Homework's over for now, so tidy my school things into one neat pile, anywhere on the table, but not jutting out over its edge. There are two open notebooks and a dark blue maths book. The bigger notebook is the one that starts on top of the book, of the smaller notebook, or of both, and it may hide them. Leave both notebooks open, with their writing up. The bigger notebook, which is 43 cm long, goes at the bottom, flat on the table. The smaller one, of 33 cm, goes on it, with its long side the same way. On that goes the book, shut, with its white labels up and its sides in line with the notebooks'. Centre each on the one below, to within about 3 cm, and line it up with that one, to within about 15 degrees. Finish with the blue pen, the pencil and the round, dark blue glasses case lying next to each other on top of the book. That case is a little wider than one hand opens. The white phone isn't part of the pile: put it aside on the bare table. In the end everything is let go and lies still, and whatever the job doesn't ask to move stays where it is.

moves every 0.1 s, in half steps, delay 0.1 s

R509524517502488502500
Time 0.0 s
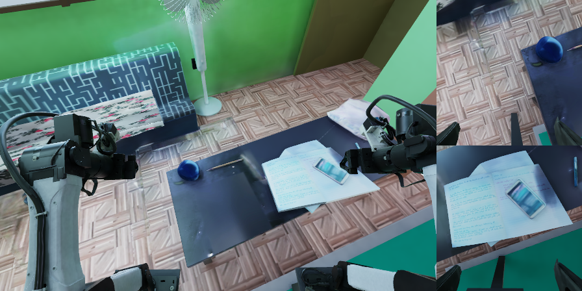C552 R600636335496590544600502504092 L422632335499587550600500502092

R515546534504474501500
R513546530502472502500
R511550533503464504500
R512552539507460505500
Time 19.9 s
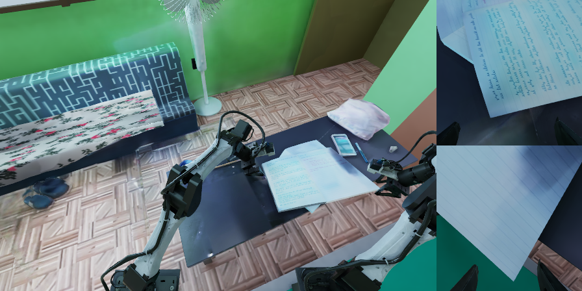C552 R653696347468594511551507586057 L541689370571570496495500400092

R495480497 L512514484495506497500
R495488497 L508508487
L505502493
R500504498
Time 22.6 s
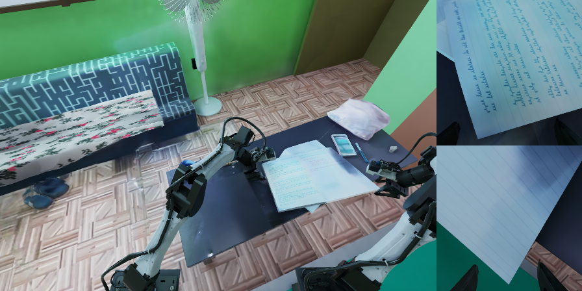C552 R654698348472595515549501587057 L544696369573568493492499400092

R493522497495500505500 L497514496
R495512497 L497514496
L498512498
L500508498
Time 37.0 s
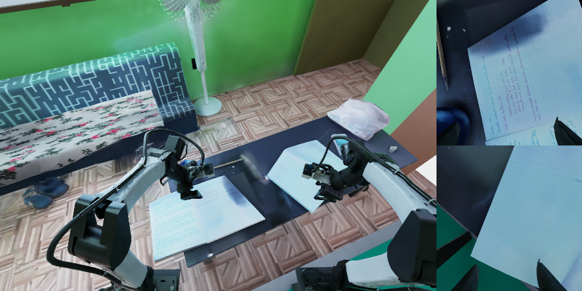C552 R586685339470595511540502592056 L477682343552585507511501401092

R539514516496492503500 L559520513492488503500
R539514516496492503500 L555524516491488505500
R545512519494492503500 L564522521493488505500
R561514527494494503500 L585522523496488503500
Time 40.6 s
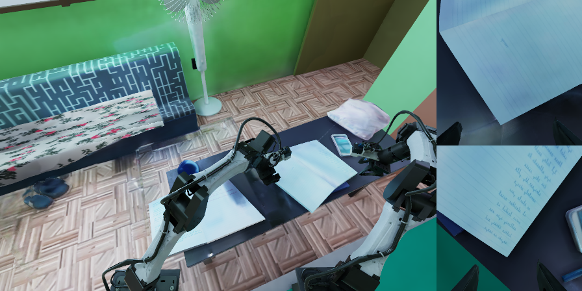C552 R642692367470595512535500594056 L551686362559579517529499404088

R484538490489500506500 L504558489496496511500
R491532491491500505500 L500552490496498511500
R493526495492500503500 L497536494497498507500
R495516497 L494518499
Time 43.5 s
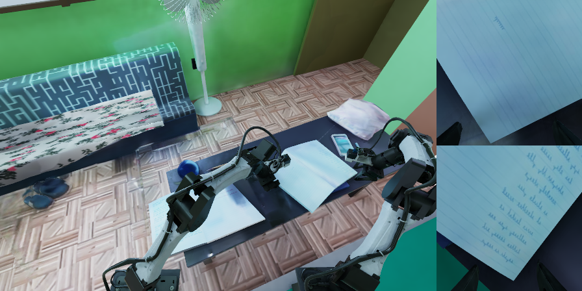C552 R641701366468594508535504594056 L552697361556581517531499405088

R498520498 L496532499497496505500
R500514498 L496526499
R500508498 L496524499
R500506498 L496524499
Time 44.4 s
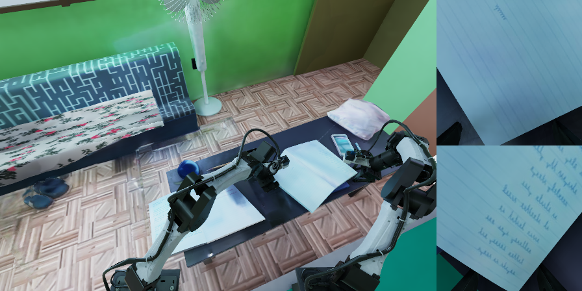C552 R641704366468594507535505594056 L551701361555582517532498405088

L500502498
hold
L502496500
L502496500
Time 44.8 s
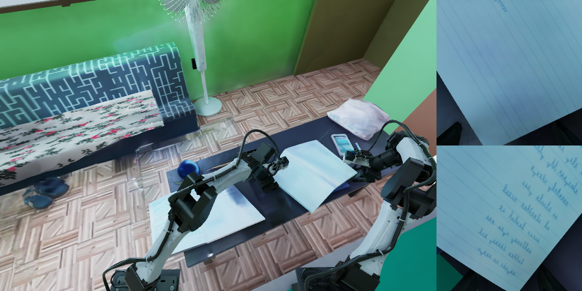C552 R641704366468594507535505594056 L551702361554583517533499405088

L502496500
L502496500
L502496500
L502496500
L502496500
L502496500
L502496500
L502496500
L502496500
L502496500
L502496500
hold
L502496500
R500500500500500500491 L502496500502500498489
R500500500500500500491 L502496500502500500489
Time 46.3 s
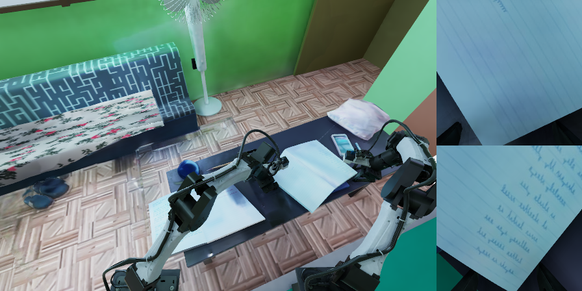C552 R641704366468594507534505594056 L551702361554583517532499405088

L500498500500500500495
hold
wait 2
R500500500500500500490 L498500500500500500490
R500500500500500500490 L500498502500500500490
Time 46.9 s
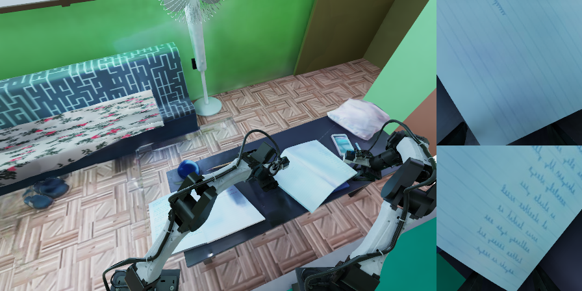C552 R641704366468594507534505594045 L551702361554582517532499405075

R498500500500500502486 L502498500500500500486
R498500500500500500490 L502498502500500500490
R498500500502500500487 L505498503500500500488
R498502498500500502491 L507496503502500498492
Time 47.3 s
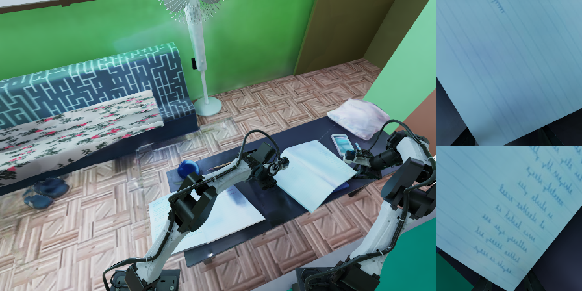C552 R641704366468595507534504594027 L551702360554583517532498405056

R491500497 L511494504
R488500498 L514492502
R476500502502498510500 L525486492501506492500
R462498504502498514500 L536480484500510488500
R453498507503496518500 L545474479500512486500
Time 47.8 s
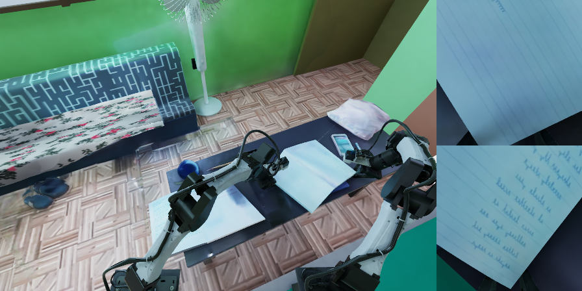C552 R641704366469595508534504594021 L551702360553583517533498406051

R443496509503496522500 L552470472500514484500
R445490508503496522500 L552462472500514484500
R445482510503496522500 L553454474499514482500
R445476510503496522500 L553446474501516482500
R448470514505496519500 L555438475501516480500
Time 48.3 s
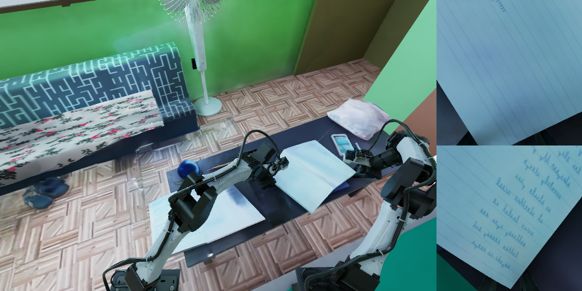C552 R641703366468594507534504594021 L550702360552584516533498406051

R450466516507496519500 L557428477503516479500
R450462516507496519500 L557422477503516479500
R450452516507496519500 L557416477503516479500
R450446516507496519500 L557410477505516479500
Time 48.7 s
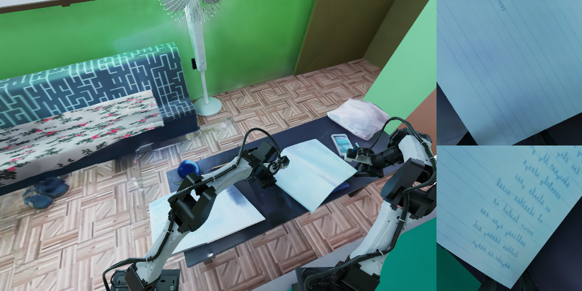C552 R641700366468594507534505594021 L550699360552584516533497406051

R450444518509496517500 L557408477505514477500
R450446516507496517500 L555408477505514477500
R450458516507496519500 L555416475505516477500
R450470516507496519500 L555422477505516477500
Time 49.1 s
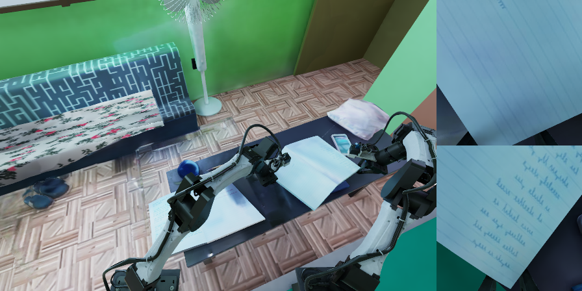C552 R641694366468594507534505594021 L550695360551584515533497406051

R450484514507496519500 L555430475505516477500
R450486514505496519500 L555434475505516477500
R450486514505496519500 L555436475505516477500
R450486514507496519500 L555436475505516477500
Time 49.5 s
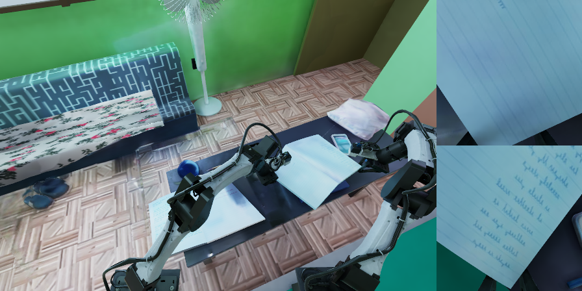C552 R641692366468594508534504594021 L550694360551584515533497406051

R450488514505496519500 L555436475505516477500
R450488514505496519500 L555436475505516477500
R445488512505496519500 L551436474505516477500
R441488511505496519500 L544434473505516477500
R423488502505498519500 L529436467505516477500
R408488492505498519500 L513436464505516477500
R384474479505500519500 L487430457503518479500
R371456475507502519500 L476416459506520475500
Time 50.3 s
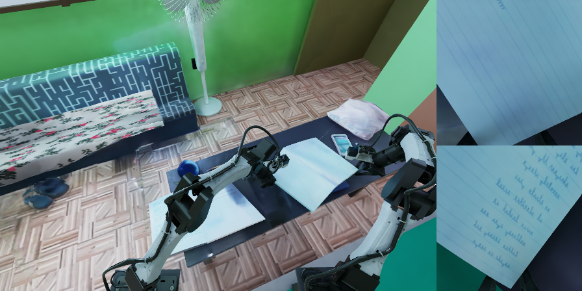C552 R638696365467594506534505594021 L547696358550585514533496406051

R368452474507502519500 L474412463508522472500
R368460470505504521500 L472416464506522473500
R365470466504504524500 L472424462506522473500
R369474465504504524500 L474428462506522473500
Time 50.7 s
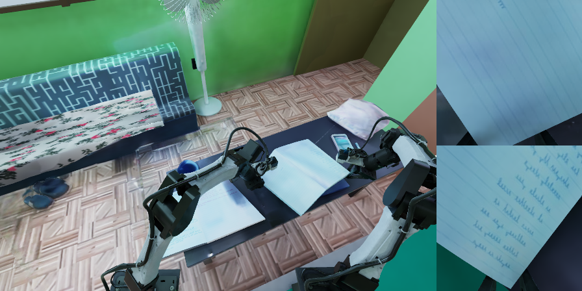C552 R626694360469595508535503594021 L535694354551585514532496405051

R369472463504504524500 L472428464506522473500
R367470462504506524500 L472428464506524473500
R371470463504506524500 L476430465506524473500
R371472461504506526500 L474432465506522473500
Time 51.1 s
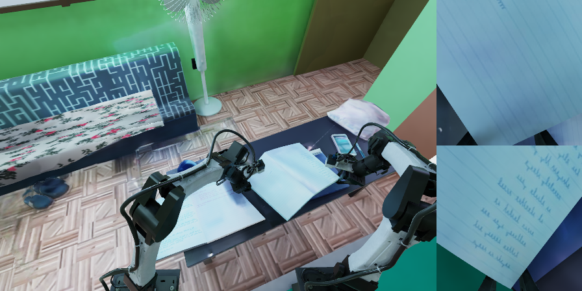C552 R613693354470595509537503593021 L523693351551585512529496404051

R368474457504506526500 L474436462506522473500
R372476459502504526500 L476438461506522471500
R370476457502504526500 L476438463506522471500
R370478455502506526500 L474440463506522471500
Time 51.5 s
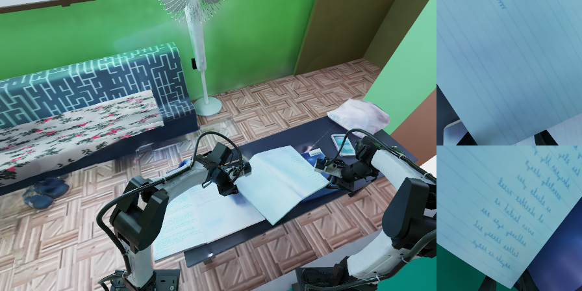C552 R602692349470595510539503592021 L511692347551585511527496404051

R374480455500506526500 L478442463504524471500
R373478451498504527500 L478442461504524471500
R373480451498504527500 L478444459503524469500
R377482450498504527500 L481446458503524469500
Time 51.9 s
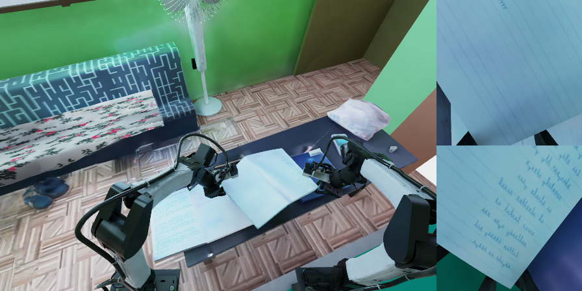C552 R588691342471595511541502591021 L497691344552585510525496403051

R377480448498504527500 L480446461505524469500
R376482446498504527500 L479448459505524469500
R379482448498504527500 L481450458503524467500
R380482445496504527500 L482450460505524467500
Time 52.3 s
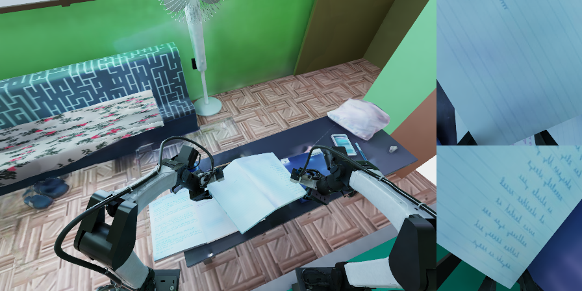C552 R576690336471595512543501590021 L485690341552585509523496403051

R380482445496504527500 L482452460505522467500
R385482447496504525500 L486452462505522465500
R385480447494506525500 L486454464507522465500
R385480447494506525500 L484456464507522465500
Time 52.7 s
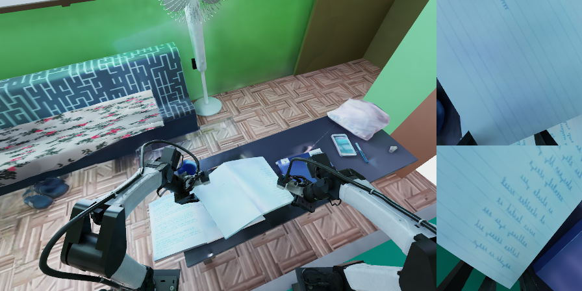C552 R563690330472595513545501589021 L472689337552585507521495402051

R389480448494506525500 L488456463507520465500
R389480448496506525500 L487456466509520464500
R389478448495506523500 L485458466509520464500
R393478450495506523500 L489460469510518462500
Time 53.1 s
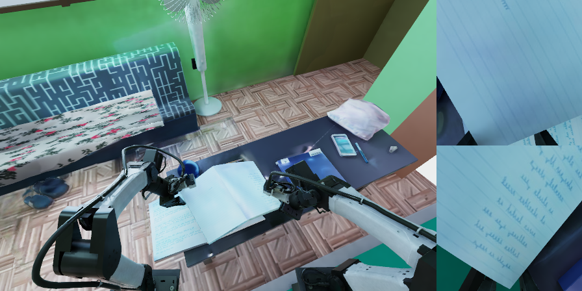C552 R550690324473595513547501588021 L459689334552586505519495402051

R393476452495508523500 L488462474513518464500
R392474454497510523500 L484462474513516464500
R397474459497510523500 L486462476513516466500
R396486467497510521500 L485474482513514468500
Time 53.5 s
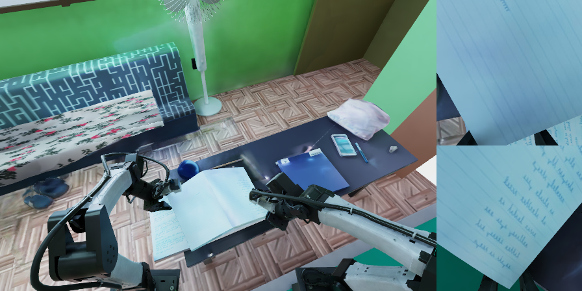C552 R539690317473595513548502588021 L449688329553585503516493402051

R393492474499512520500 L482488487516514469500
R410486483501510520500 L497490494514512470500
R431496496501510520500 L518512497512510470500
R447512508503508522500 L532532499508508472500
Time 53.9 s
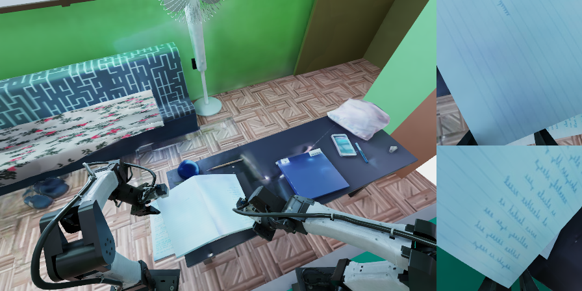C552 R528695310474596512551503586021 L438690326555584503512496401051

R455522509503504520500 L540542494504506471500
R465528497500500516500 L547542479497506470500
R467520497500500516500 L549532476495504470500
R467514499500500516500 L549526478498504472500
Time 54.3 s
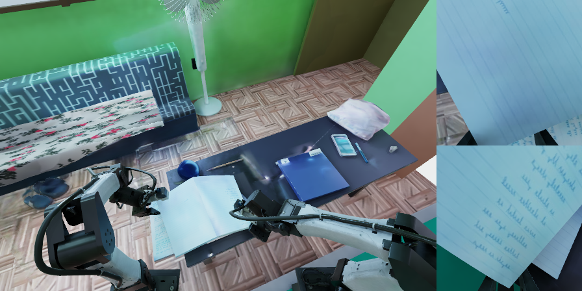C552 R526702311473595514553503585021 L437698328554584505511499401051

R468502501500500516500 L550514480498504472500
R468492501501500518500 L550506480498504472500
R476486502502502514510 L540496484498504476510
R486488500502502510510 L532494485499504480510
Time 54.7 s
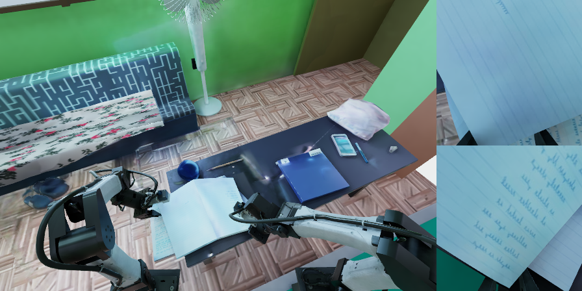C552 R526705311473595514554503584023 L437701327555584505511499401053

R500488498501504504525 L521492489498502486524
R514490496500504500520 L507490493499502492520
R519482495502506500515 L498486498501502494515
R522474497502506502507 L490480503503502495507
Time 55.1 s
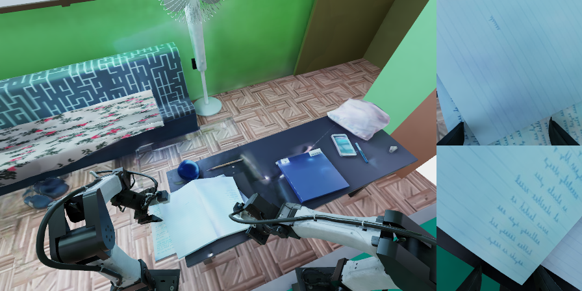C552 R526705310472595512553504585051 L438700326557582503510496401081

R520456499505506503500 L483462511505500495500
R522446499504506501500 L478448515508500497500
R514430502505504503500 L480434517510500498500
R503414510507504507500 L483424519512500500500
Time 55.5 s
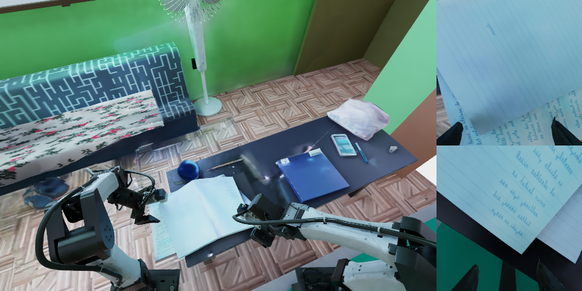C552 R530701307475596510553505585056 L437696325559581499509493401086

R496408515510504511500 L483418519514500500500
R498410514510504511500 L483416519514498500500
R498436512507504509500 L486442516512498500500
R498460512507504507500 L490464516512500500500
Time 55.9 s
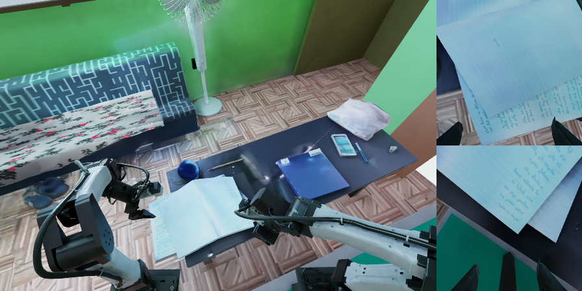C552 R530690307474596511553504585056 L436685326559581499508493401086

R502476510505504505500 L493480509510500500500
R503480510505504503500 L493484507510500500500
R502480510505504505500 L493484507510498500500
R502480512505504505500 L493484507510498500500
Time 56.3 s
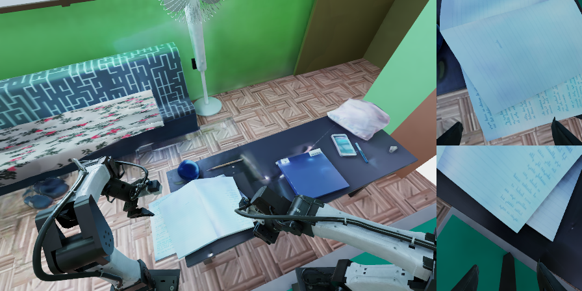C552 R530688307474596512553504585056 L435683326559581500508494400086

R502482510505504505500 L495486507508498499500
R501488508 L497490507
R503494504 L501494506
L503494504
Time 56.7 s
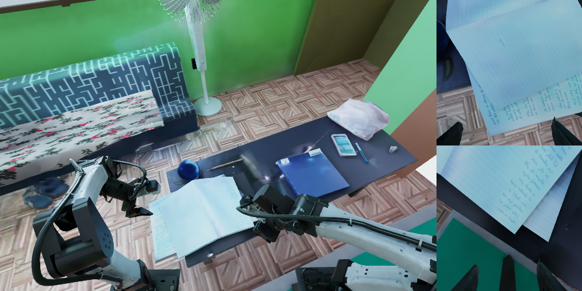C552 R530686308471595514554504584056 L434682327558581503509498400086

L502496502
L502498502
hold
hold
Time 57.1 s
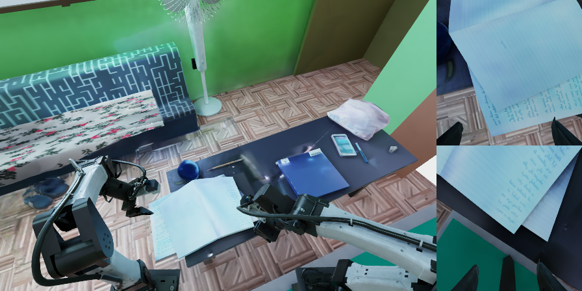C552 R530686308471595514554504584056 L435682327559581504509498400086

hold
R525502518498516498500
R548504535496532499500
R543504532496530501500
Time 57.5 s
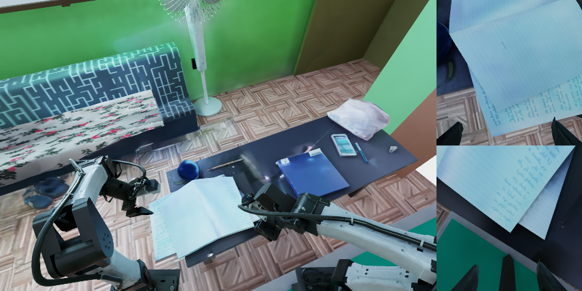C552 R532685310472595515558504581056 L435682327559581504509498400086

R549506531494532501500
R560512533492538499500
R550514523492532499500
R550516523490532502505
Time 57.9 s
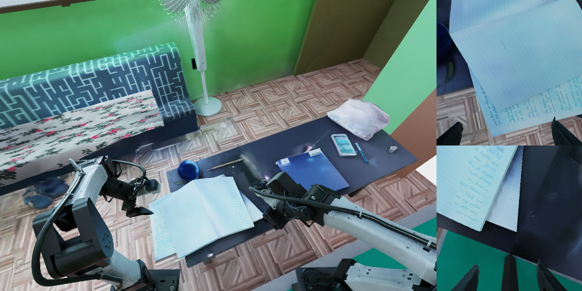C552 R540684317475595519571505570056 L435682327559581504509498400086

R559518527488536500505
R549520519490530500500
R547518519488532502500
R553520526488536502500
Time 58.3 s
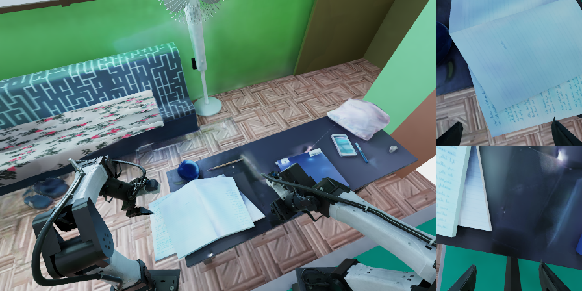C552 R550684323479595522584506554060 L435682327559581504509498400086

R543520520488530502500
R544520524488532502500
R550518533486538502500
R539516528488532504500
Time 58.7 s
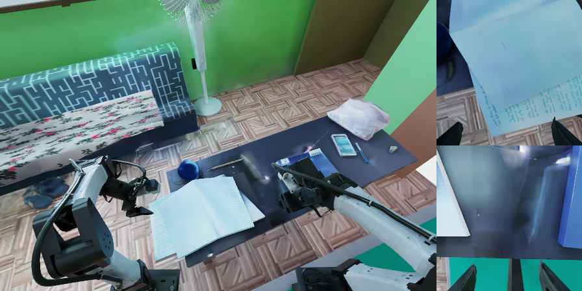C552 R560685328483596523593507537060 L435682327559581504509498400086

R539514530488532504505
R548514535488536504505
R539514530490530503500
R541514530490534503500
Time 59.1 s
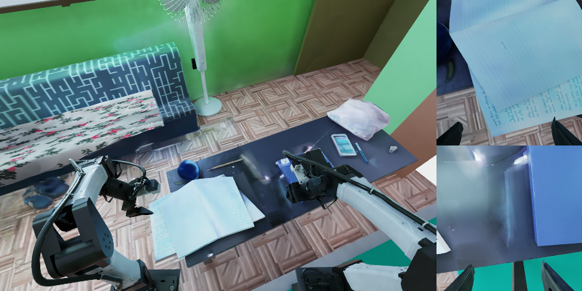C552 R569686334487596523598509518065 L435682327559581504509498400086

R548514535491538505500
R539514530491532505500
R541516530489534506500
R546516535489538506500
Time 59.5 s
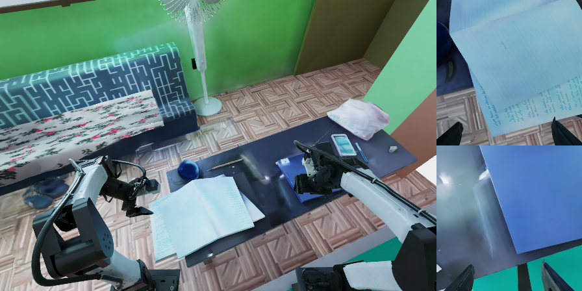C552 R577686340491597523600510500065 L435682327559581504509498400086

R537516531490532503500
R541518532490534503505
R550518537488538504505
R545518532490534503500
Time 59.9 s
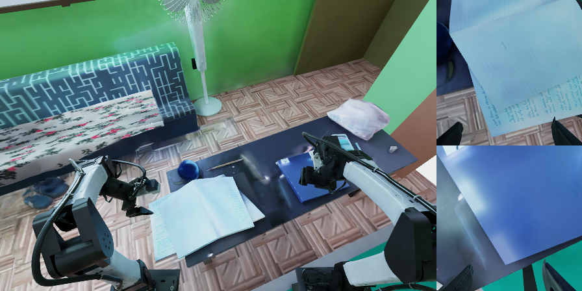C552 R584686345493597522598511481068 L435682327559581504509498400086

R547520531490536502500
R552518535490540502500
R545518532492534501500
R549522531490538502500
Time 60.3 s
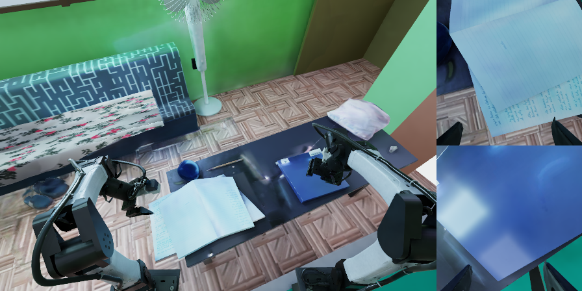C552 R593687352496598520592511463069 L435682327559581504509498400086

R554520536488542502500
R546522533490534502500
R550524533490538502506
R554522536490542502506
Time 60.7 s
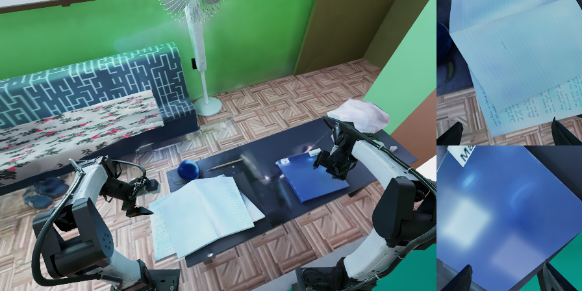C552 R601687357499598518584511446071 L435682327559581504509498400086

R545522532492536501500
R551526531490538502500
R554524536488542502500
R548526533490534502500
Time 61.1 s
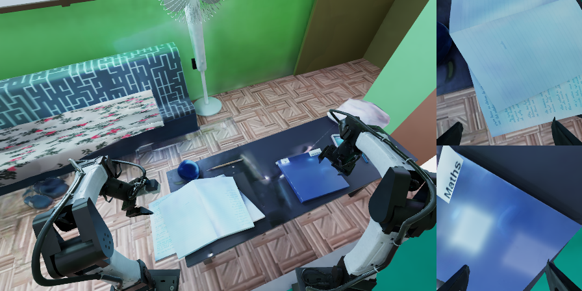C552 R609687363501599515572509431075 L435682327559581504509498400086

R552528533490538502500
R554526536488542502500
R546528533492536499500
R552536535492540499505
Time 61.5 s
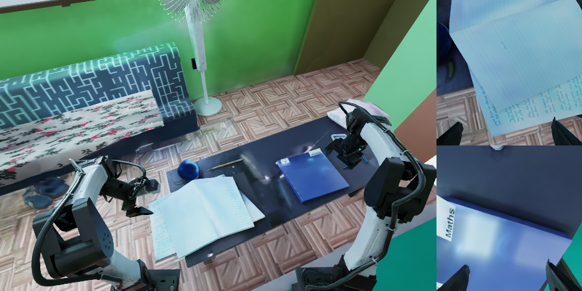C552 R618687370503599512557508419075 L435682327559581504509498400086

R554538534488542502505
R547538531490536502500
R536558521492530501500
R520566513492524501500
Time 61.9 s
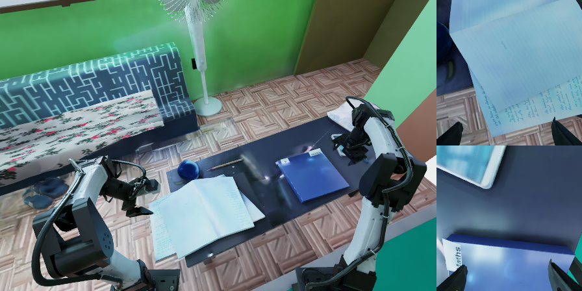C552 R626689376504600509542506409079 L435682327559581504509498400086

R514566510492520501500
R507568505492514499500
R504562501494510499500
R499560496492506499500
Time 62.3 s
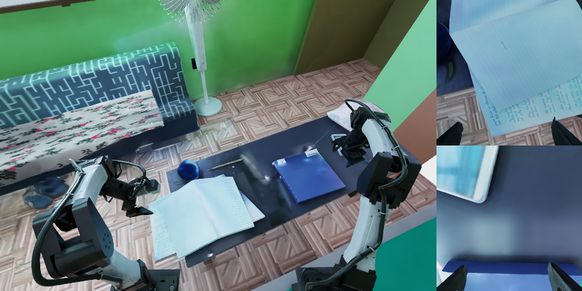C552 R628694378505600508534506406079 L435682327559581504509498400086

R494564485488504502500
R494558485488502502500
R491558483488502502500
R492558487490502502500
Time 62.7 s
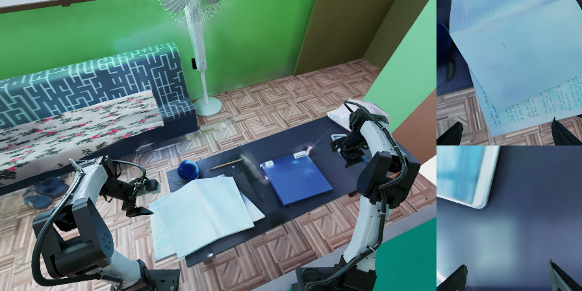C552 R628697378506599509533506406079 L435682327559581504509498400086

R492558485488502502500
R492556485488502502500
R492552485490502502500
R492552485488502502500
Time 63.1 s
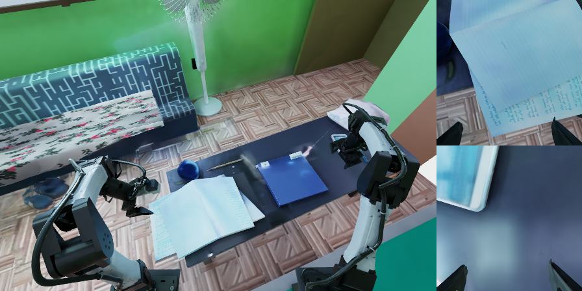C552 R628699379506599509533507406079 L435682327559581504509498400086

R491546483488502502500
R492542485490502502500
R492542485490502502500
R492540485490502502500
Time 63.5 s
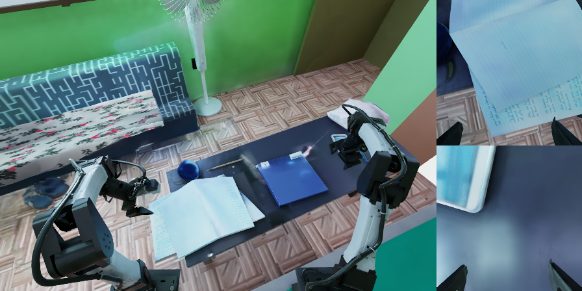C552 R628700378506599509532506406079 L435682327559581504509498400086

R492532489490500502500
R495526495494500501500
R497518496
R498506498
